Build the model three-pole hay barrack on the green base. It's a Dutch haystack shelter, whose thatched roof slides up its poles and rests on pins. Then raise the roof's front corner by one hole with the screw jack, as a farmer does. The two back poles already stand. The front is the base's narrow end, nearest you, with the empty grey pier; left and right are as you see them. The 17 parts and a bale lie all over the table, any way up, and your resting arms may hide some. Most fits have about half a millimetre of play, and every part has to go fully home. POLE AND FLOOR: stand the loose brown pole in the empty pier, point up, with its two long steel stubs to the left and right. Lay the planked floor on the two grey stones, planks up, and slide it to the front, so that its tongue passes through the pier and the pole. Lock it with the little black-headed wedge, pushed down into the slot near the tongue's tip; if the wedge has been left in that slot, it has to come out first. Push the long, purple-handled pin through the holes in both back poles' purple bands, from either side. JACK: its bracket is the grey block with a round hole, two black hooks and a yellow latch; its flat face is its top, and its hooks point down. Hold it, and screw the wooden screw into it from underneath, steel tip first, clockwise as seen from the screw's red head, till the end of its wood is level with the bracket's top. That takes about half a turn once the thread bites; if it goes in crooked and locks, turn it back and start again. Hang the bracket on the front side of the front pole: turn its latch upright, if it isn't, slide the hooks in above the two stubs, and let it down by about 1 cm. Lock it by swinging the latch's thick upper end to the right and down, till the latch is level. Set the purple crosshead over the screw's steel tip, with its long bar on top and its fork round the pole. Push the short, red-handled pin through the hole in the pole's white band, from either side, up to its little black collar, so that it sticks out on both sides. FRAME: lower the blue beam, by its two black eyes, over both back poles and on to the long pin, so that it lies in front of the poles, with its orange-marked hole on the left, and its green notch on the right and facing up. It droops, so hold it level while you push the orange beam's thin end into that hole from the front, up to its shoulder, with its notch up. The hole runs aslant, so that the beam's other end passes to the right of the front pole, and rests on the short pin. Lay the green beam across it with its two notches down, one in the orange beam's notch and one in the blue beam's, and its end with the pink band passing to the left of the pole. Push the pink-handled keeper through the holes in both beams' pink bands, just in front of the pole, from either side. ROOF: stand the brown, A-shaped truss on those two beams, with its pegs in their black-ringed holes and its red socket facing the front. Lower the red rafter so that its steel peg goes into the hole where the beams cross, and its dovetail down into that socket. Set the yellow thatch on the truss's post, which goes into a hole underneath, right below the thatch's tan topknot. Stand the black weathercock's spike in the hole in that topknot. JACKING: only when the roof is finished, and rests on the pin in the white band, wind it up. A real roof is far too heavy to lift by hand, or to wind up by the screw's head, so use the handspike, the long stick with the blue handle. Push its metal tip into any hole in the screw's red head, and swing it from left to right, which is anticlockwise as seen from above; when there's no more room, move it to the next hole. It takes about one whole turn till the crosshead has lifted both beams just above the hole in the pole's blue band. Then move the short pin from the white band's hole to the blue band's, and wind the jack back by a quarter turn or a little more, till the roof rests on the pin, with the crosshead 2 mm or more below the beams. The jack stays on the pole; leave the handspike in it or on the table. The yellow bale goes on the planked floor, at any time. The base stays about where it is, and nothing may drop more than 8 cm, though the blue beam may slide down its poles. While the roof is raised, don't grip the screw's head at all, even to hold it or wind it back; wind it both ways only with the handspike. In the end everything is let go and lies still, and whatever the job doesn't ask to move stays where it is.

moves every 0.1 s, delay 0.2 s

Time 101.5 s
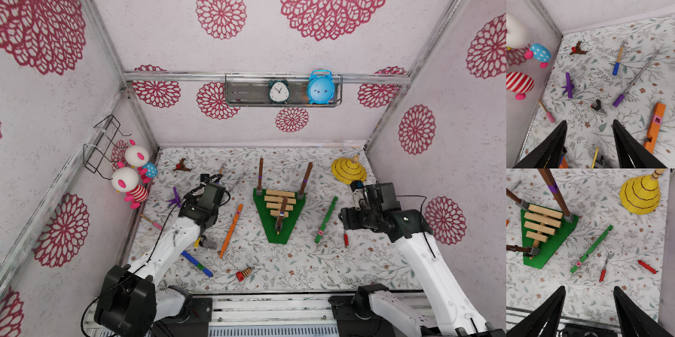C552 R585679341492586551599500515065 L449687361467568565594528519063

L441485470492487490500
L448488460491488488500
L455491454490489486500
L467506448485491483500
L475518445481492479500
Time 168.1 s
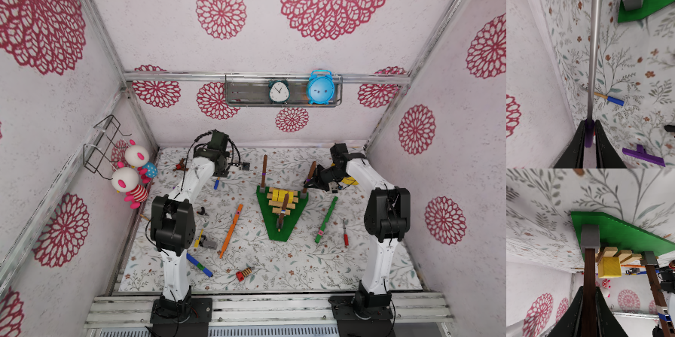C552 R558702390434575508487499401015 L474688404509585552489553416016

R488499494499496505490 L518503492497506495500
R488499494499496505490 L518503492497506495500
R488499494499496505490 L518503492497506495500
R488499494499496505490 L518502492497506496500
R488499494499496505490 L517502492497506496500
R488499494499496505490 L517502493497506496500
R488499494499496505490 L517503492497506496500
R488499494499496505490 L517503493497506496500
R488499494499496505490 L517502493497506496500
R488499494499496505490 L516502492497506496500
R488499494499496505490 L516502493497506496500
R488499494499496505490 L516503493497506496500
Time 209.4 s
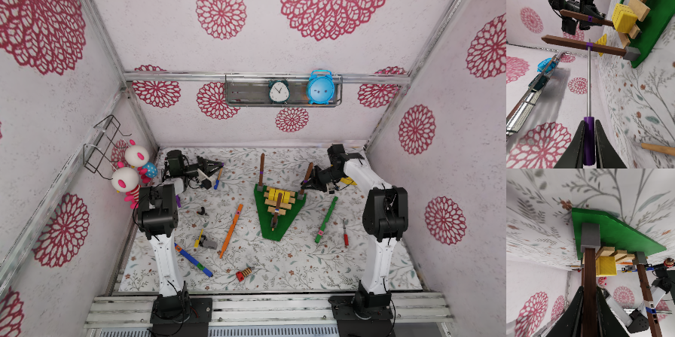C552 R555702389432573505491498400016 L470689406594509534497599483015

R499500502 L532500493501507501490
R499500502 L532500493501507501490
R499500502 L532499493502507501490
R499500502 L532499493502507501490
R499500502 L532499493502507501490
R499500502 L532499493502507501490
R499500502 L532499493502507501490
R499500502 L532499493502507501490
R499500502 L532499493502507501490
R499500502 L532499493502507501490
R499500502 L532499493502507501490
R499500502 L532499493502507501490
R499500502 L532499493502507501490
R499499502 L500500500500500500490
R499500502
R499500502 L502500500
R499500502 L503500499
R498499503 L508499495500504499490
R497500503501501502490 L512498490500507498490
R496499503 L517497488500509498490
R495500504 L521497486500510498490
R494500503 L525497486500511498490
R493500503 L528498485500511498490
R493500503 L531498485500512498490
R493500504 L533498485500512498490
R492500504 L536498485500512498490
R492500504502500501490 L538498485500512499490
R492500504 L539498484500513499490
R492500504 L540498483500513498490
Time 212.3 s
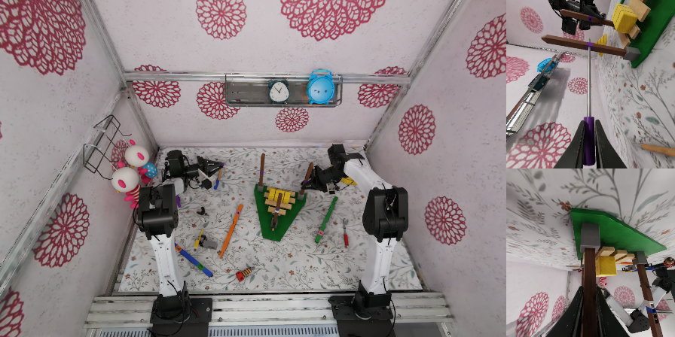C552 R555702388432573505491497400016 L470689406594509534497599483015

R492500503 L540497484500513499490
R492500503 L540498484500513499490
R492500503 L540498484500513499490
R492500503 L540497484501513499490
R492500503 L540497484501513499490
R492500503 L540497484501513499490
R492500503 L540497484501513499490
R492500503 L540497484501513499490
R492500503 L540497484501513499490
R492500503 L540497484501513499490
R492500503 L540497484501513499490
R492500503 L540497484501513499490
R492500503 L540497484501513499490
R500500500500500500490 L500500500500500500490
hold
L502500499
L503500499
L500500498
L497500498
L494500499
L491499499500500499490
L490499500
L489499500
L492500499
L492500499
L492500499
L492500499
L492500499
L492499499
L494499500
L495499500
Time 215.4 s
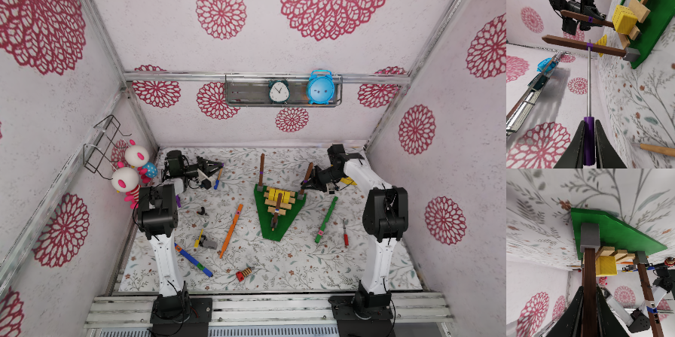C552 R555702389431573505490497401016 L470689406594508534498598482015

L496499501
R502500499 L497499502
R502500499 L497499502
R502500499 L497499503
R502500499 L498499503
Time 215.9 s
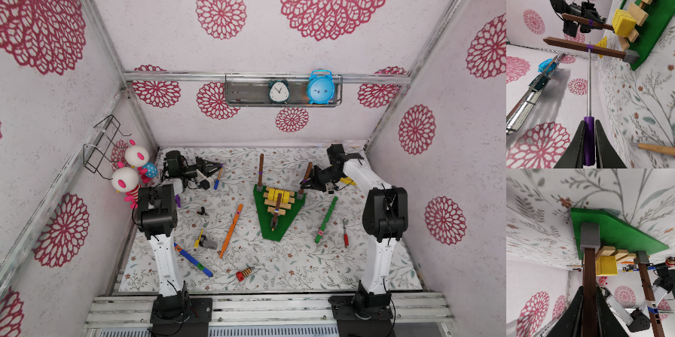C552 R554702389431572505490498401016 L469689405594508532498598482015

R502500499 L498499503
R502500499 L498499503
R502500499 L498499502
R502500499 L498499502
R502500499 L498499502
R502500499 L498499503
R502500499 L501499504502498501508
R502500499 L505499505503498502500
R502500499 L504499505503498501500
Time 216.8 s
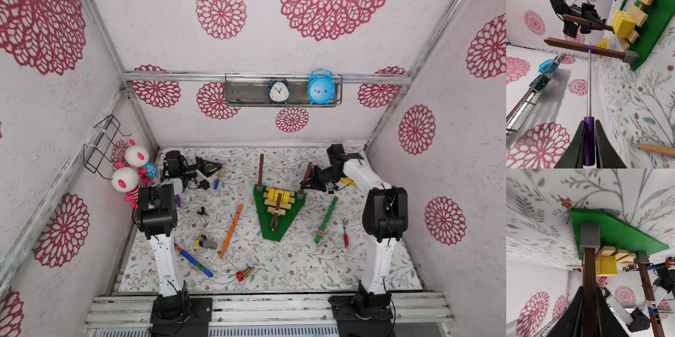C552 R554702389431572505490498401016 L469689405595508532498598482015

R502500499 L504499505503498501500
R502500499 L504499505503498502500
R502500499 L504499505503498502500
L504499505503498502500
L504499505503498502500
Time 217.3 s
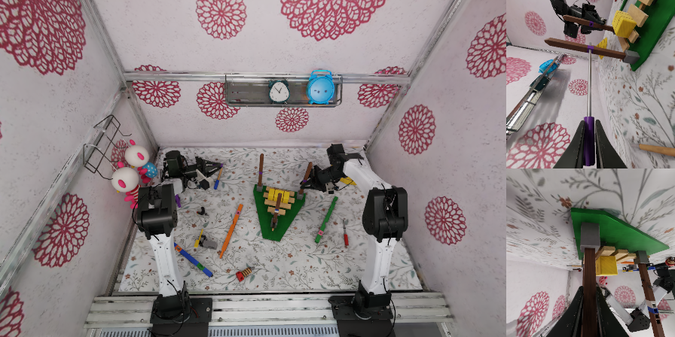C552 R554702389431572505490498401016 L469689405595507531499598482016

L504499505503498502500
L504499505503498502500
L503500504502498501500
L502500504
L501500504
L501501503
L500502502
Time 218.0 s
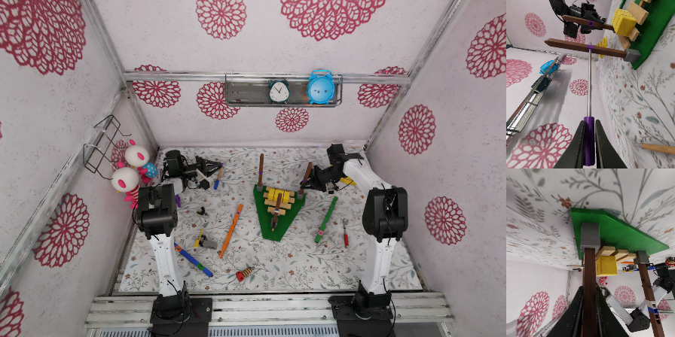C552 R554702389431572505490498400016 L469688406595507532498599485016

L500502501
L500502501
hold
hold
hold
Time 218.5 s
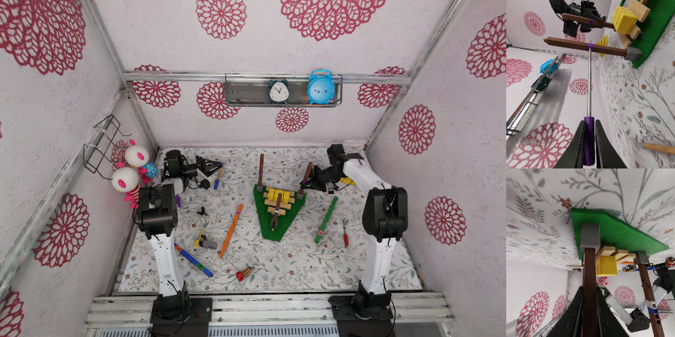C552 R554702389431572505490498400016 L469688406594507533498599485016

hold
hold
L506501499499501501500
L513501497499502501500
L517501496499503501500
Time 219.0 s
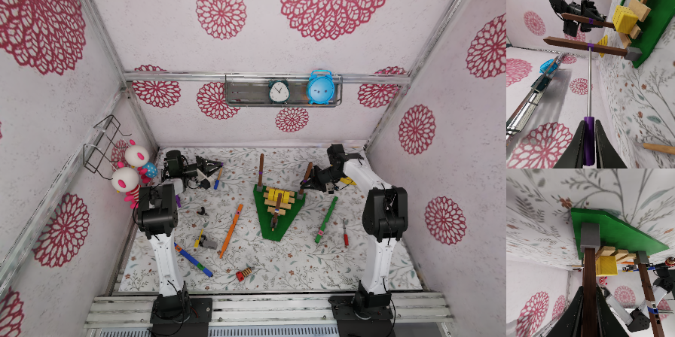C552 R554702389431572505490498400016 L469689406594507533498599485016

L519500495500505500500
L518500494500505500500
L516500493500505500500
R498500501 L515500493499505500500
R498500502 L515500492499506500500
